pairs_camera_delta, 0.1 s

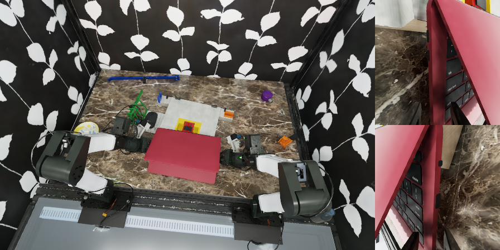R 136 154 938, -74 11 66, 65 36 67, 28. L -158 104 964, 73 22 65, 68 -13 -72, 31. Camera 909, 2 -54 -84

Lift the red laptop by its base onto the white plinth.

R: position x=+0 y=+0 z=+0 rotation rx=+0.0 ry=+0.0 rz=-0.1 grip=-6 | L: position x=+0 y=+0 z=+0 grip=-6
